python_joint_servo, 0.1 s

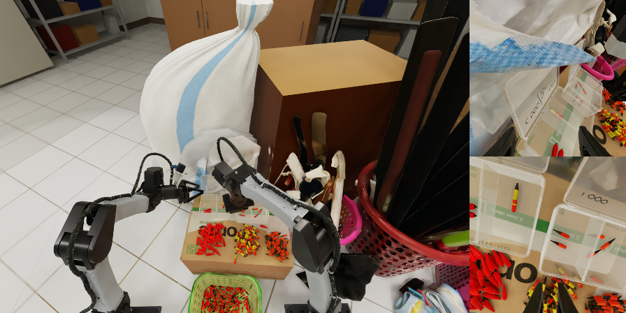R joints 41 113 103 -71 8 27, 325 -58 94, 20 -1 -98, 23 -97 5, 15. L joints -8 108 60 15 59 1, 417 103 93, 30 -91 -29, -79 -40 46, 60. Camera -91 -52 800, 70 0 -71, -1 -100 -2
right.servo_j([0.715, 1.974, 1.791, -1.240, 0.134, 0.464])
right.gripper.move(0.015)
left.servo_j([-0.148, 1.884, 1.041, 0.254, 1.029, 0.016])
left.gripper.move(0.060)

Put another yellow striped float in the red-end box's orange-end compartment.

right.servo_j([0.676, 1.911, 1.601, -1.282, 0.006, 0.270])
right.gripper.move(0.016)
